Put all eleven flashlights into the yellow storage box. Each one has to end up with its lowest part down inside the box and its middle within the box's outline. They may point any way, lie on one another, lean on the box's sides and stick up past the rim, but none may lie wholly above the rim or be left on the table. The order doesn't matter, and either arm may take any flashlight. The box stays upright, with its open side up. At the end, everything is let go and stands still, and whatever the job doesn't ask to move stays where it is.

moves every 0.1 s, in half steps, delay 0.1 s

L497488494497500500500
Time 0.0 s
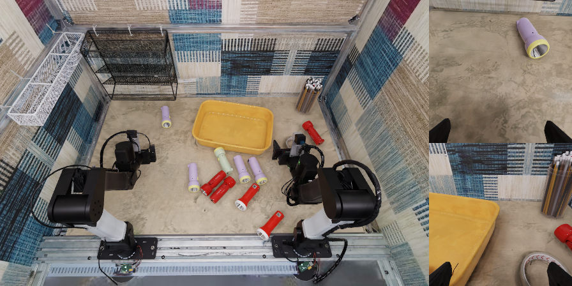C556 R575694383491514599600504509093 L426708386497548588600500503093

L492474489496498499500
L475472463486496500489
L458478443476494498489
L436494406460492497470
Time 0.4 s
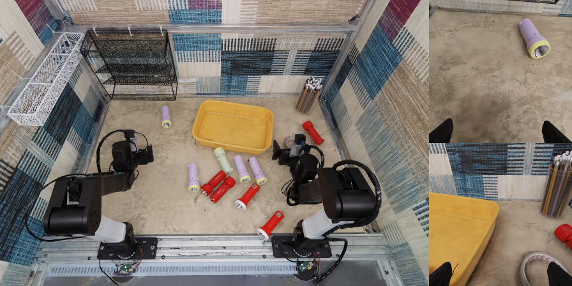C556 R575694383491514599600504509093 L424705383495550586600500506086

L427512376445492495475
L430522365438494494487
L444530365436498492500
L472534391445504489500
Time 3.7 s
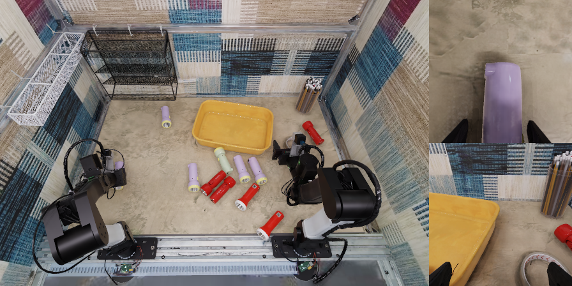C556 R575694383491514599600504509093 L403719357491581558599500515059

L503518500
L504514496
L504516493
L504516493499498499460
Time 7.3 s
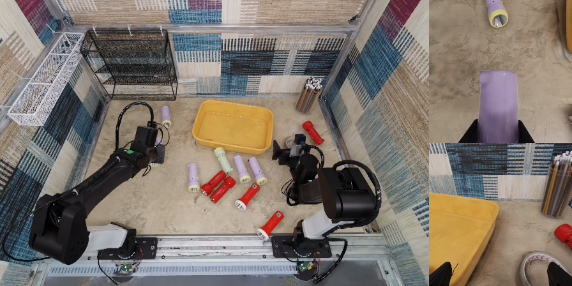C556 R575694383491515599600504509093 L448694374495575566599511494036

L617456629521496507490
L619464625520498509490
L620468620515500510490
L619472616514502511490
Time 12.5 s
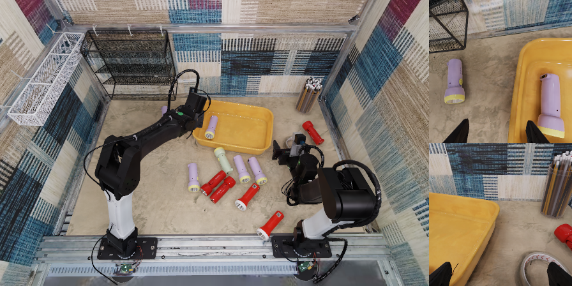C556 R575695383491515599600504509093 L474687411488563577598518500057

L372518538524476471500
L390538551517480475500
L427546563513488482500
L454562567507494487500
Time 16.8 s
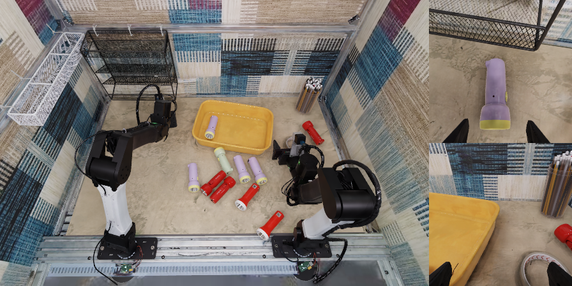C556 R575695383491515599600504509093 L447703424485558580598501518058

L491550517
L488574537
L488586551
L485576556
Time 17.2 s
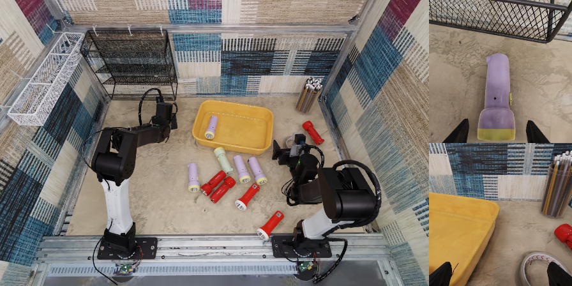C556 R575695383491515599600504509093 L445712427482560578598502521058

L492546549506502497500
L502524542507504496500
L507514533506506497500
L508518526503506497500
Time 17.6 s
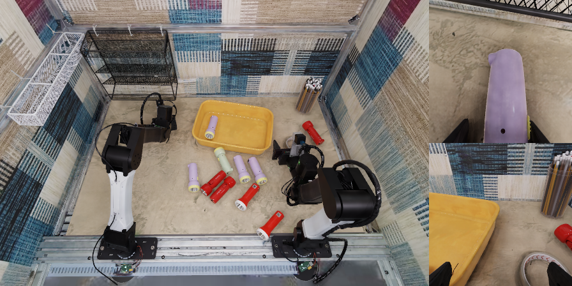C556 R575695383491515599600504509093 L442722434480559578597502524058

L508518511500506500500
L507518502497506500500
L509520494494506500500
L507520493494506500500
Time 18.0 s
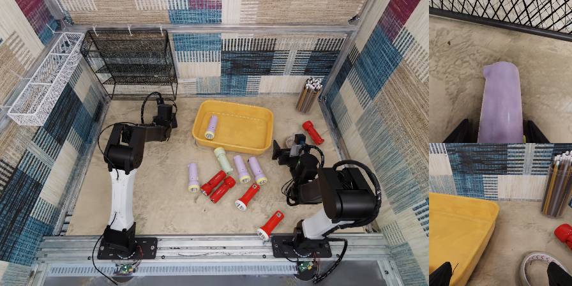C556 R575695383491515599600504509093 L442722437480556580597500524058

L507520493494506500460
L507520493493506498460
L507520493492506500461
L507520493492506500461
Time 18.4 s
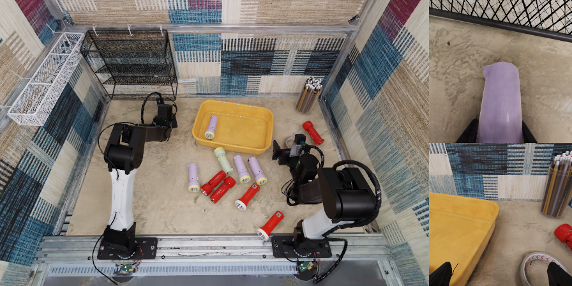C556 R575695383491515599600504509093 L442722437480556581597500523040

L506520492493506501461
L506518492492504500490
L507520490492504500490
L507520490493506498490
L507520490493506498490
L507520490492506500490
L506520492492504500490
L506520492492504500490
L507518490492504500490
L507520490493506498490
L507520490492506500490
L507520490492506500490
L507520490492504500490
L507520490492504500490
L509508480492506500490
L512496472493506498490
L516466448492506500490
L519434425492504500490
L525400411494504500490
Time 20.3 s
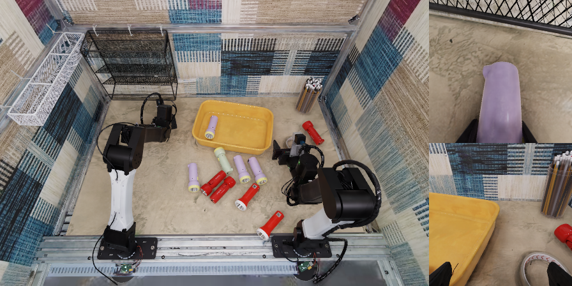C556 R575695383491515599600504509093 L442721434480558579597501523040

L538372416
L563362419501508499490
L577368419496510499490
L607398426489516500466
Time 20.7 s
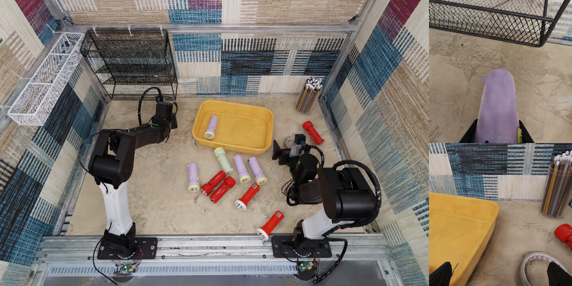C556 R575695383491515599600504509093 L448703423483558580598501520036

L628422437482522501466
L648448465482526501466
L653464482479526501490
L653492496477528503490
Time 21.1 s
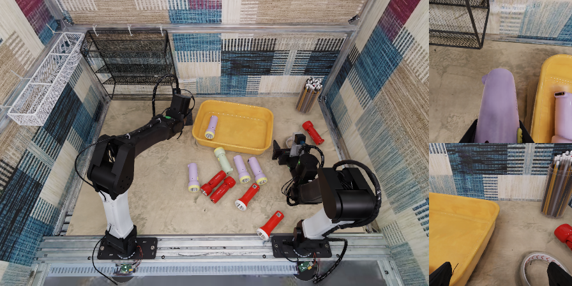C556 R575695383491515599600504509093 L471689417495561579600500507036

L651522498472528505490
L644536491470530507490
L640532489472530505490
L615544486476526504490
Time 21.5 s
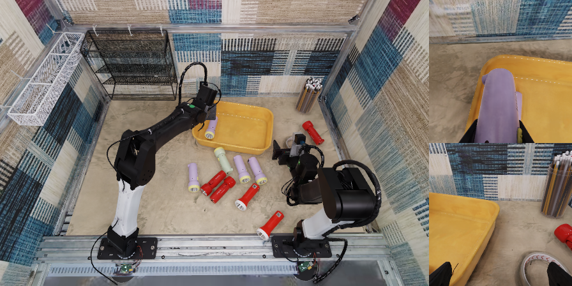C556 R575695383491515599600504509093 L497689422505567574600501492036

L591560484479522504490
L551594478482514504490
L529612481484510504490
L517606483490508501490
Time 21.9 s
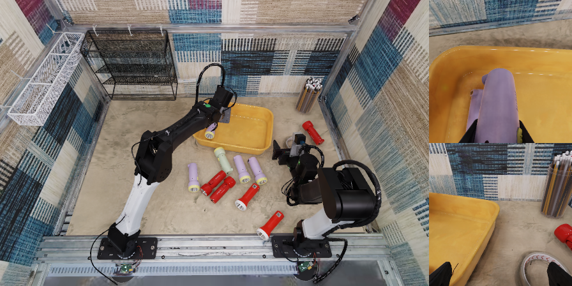C556 R575695383491515599600504509093 L510699422510572568599502483036

L517590489496506499490
L518564493501506496490
L520544497503504494490
L520530497503504494490
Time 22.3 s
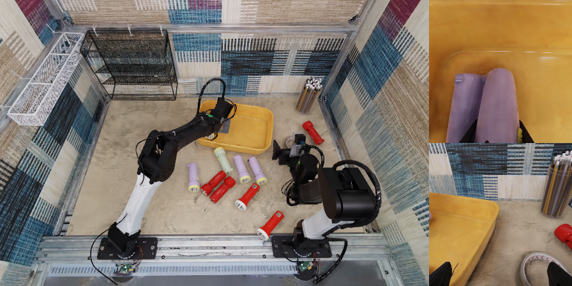C556 R575695383491515599600504509093 L509713420509575565598503483036

L517530495501504496490
L513530490499504499514
L510528485497506500512
L509526483494506500511
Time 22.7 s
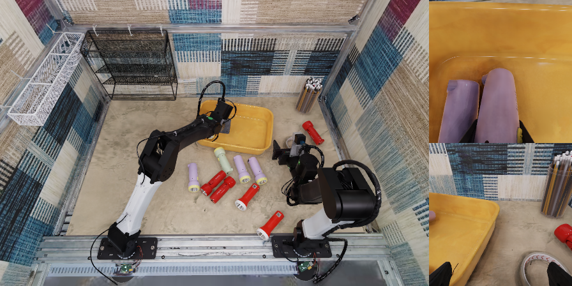C556 R575695383491515599600504509093 L511714422511572568599501483041

L507526482493506501500
L507522482493504501500
L507522482493504501500
L507520482493504501500
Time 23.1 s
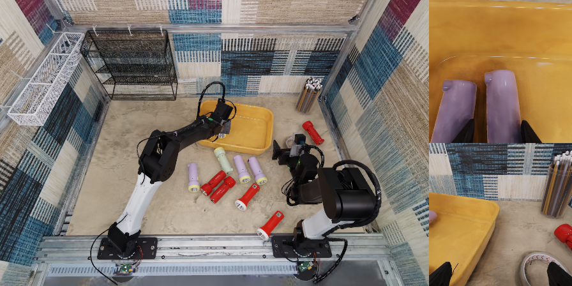C556 R575695383491515599600504509093 L511715422512572568598501483046

L507522482493504501500
L506522483493506501500
L506522483494506503500
L507522482493506501500
L506522480491504503500
L506522480491504503500
L506522480491504503500
L504522482491504503500
L504522482491504503500
L504522482491504503500
L506522480491504503500
L506522480493504504500
L504522482493504504500
L504520482493504504500
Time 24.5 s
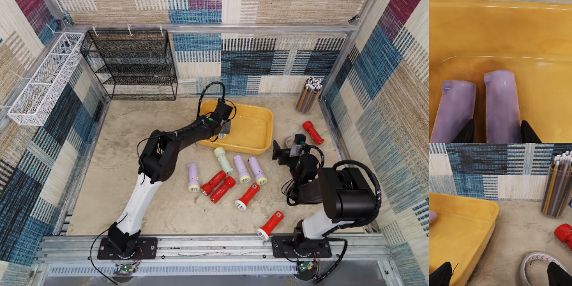C556 R575695383491515599600504509093 L511715422512572568598500483046

L504520482491504503500
L504504482491504503500
L504490482493504501500
L505448479494504503500
L503408477496504501500
L496368456497500500500
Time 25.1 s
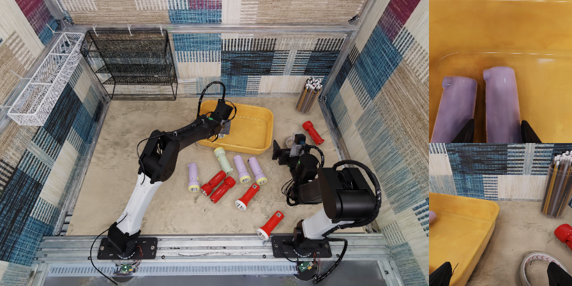C556 R575695383491515599600504509093 L511715421511574567598501482046

L488340436499498499500
L474346405499492499500
L463372385499488499500
L449430371496484501506
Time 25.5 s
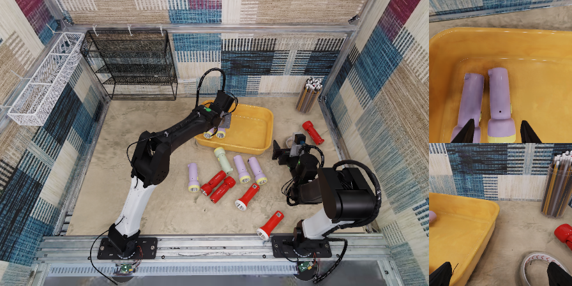C556 R575695383491515599600504509093 L510695414511574567599500483046

L445476369493482504506
L444494373496482504506
L446490379497482503500
L448478383501480499505
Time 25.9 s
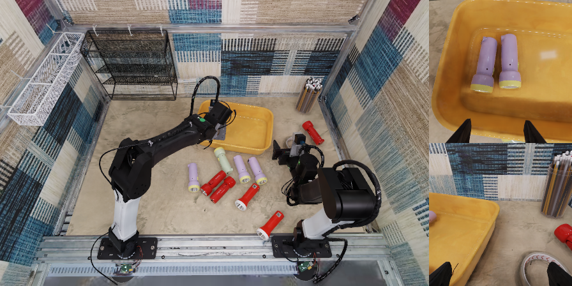C556 R575695383491515599600504509093 L503692396506576564599502489053

L449468388504480496500
L443474385503478497500
L441482382501478499500
L438490382500478503500
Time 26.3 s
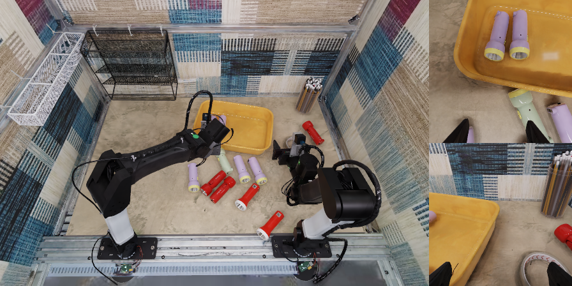C556 R575695383491515599600504509093 L497690375502577564600500496057

L434498383499478504500
L431520394499478504500
L428542403499476504500
L434568433500480506500
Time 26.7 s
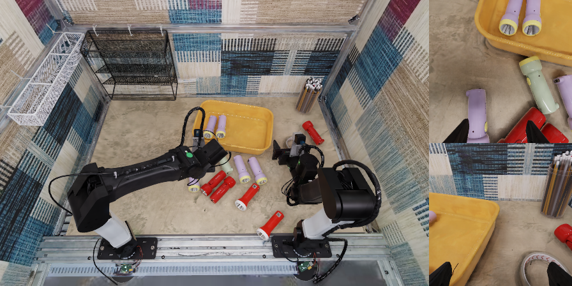C556 R575695383491515599600504509093 L491691358498577564600500504057

L445582461501482504500
L462564490504488501500
L480542505506492497500
L493518510506494497500
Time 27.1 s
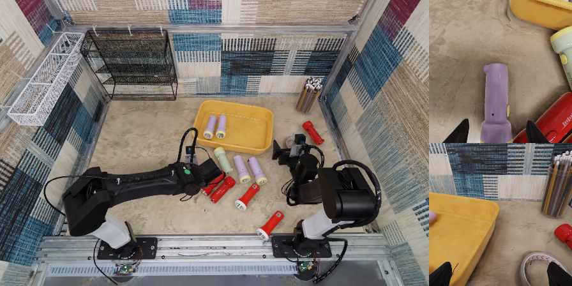C556 R575695383491515599600504509093 L484704351492579561599502510057

L491510506506496500500
L486506500
L482504498503498506500
L479504495501498507500
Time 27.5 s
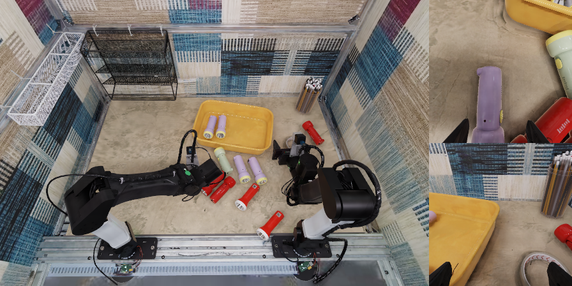C556 R575695383491515599600504509093 L485705352494577563599499511057

L479504495500498508500
L477506494500498508500
L477506494500498508500
L477506494500498508500
L477506494500498508500
L477506494500498508500
L480504494498498507500
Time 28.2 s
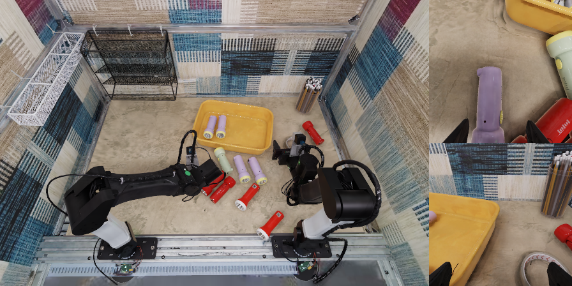C556 R575695383491515599600504509093 L485705352494577563599499511057

L484500496
L490498498
L492498497
L494498497
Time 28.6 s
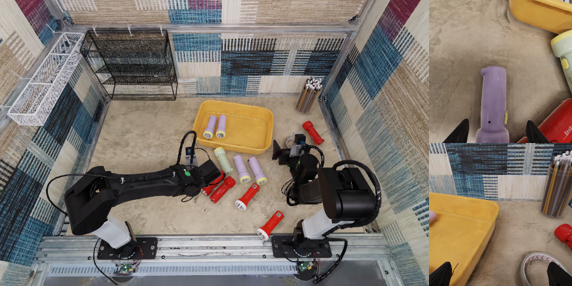C556 R575695383491515599600504509093 L484706352492577563599500512057

L494496497
L494496497
L494496497
L494496497
L494496497
L496496499
L496496499
L496496499
L496496499
L496496499
L496496499
L496496499
L497496500
L499496499
